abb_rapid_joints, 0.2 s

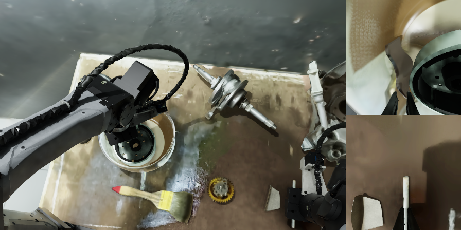R joints -17 74 28 -33 -4 -19, 202 -281 15, 21 1 -98, 4 -100 0, 6. L joints -20 92 56 -49 -17 37, 281 180 63, 17 25 -95, -81 -52 -28, 14. Camera 93 -5 700, 35 8 -93, 22 -97 0
T_ROB_R: MoveAbsJ [-16.8,73.8,28.2,-33.3,-3.9,-19.3], vmax, fine, tool0;
T_ROB_R: g_MoveTo 6.4;
T_ROB_L: MoveAbsJ [-20.2,92.4,55.6,-48.9,-17.2,36.7], vmax, fine, tool0;
T_ROB_L: g_MoveTo 14.3;

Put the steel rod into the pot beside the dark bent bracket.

T_ROB_R: MoveAbsJ [-12.5,67.7,34.8,-46.0,-3.0,-17.4], vmax, fine, tool0;
T_ROB_R: g_MoveTo 0.0;
T_ROB_L: MoveAbsJ [-18.3,87.6,62.4,-59.2,-15.1,36.7], vmax, fine, tool0;
T_ROB_L: g_MoveTo 14.2;
